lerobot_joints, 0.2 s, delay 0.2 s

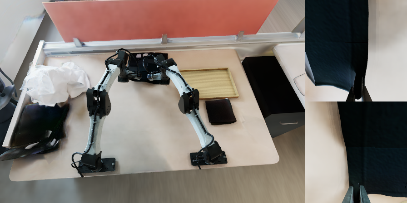R joints 23 164 166 -81 6 -60, 524 -110 27, 21 -3 -98, 97 -14 21, 8. L joints -17 146 137 -62 -1 82, 546 150 64, 31 -8 -95, -94 13 -32, 8. Camera -117 10 956, 47 -3 -88, -6 -100 0
{"right_j1.pos": 22.8, "right_j2.pos": 164.2, "right_j3.pos": 166.1, "right_j4.pos": -81.5, "right_j5.pos": 6.1, "right_j6.pos": -59.7, "right_grip.pos": 9, "left_j1.pos": -16.8, "left_j2.pos": 146.1, "left_j3.pos": 137.3, "left_j4.pos": -62.4, "left_j5.pos": -1.2, "left_j6.pos": 81.5, "left_grip.pos": 9}

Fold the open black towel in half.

{"right_j1.pos": 22.9, "right_j2.pos": 162.1, "right_j3.pos": 165.8, "right_j4.pos": -82.2, "right_j5.pos": 7.2, "right_j6.pos": -59.4, "right_grip.pos": 0, "left_j1.pos": -16.9, "left_j2.pos": 146.8, "left_j3.pos": 137.3, "left_j4.pos": -62.2, "left_j5.pos": -2.6, "left_j6.pos": 81.8, "left_grip.pos": 0}
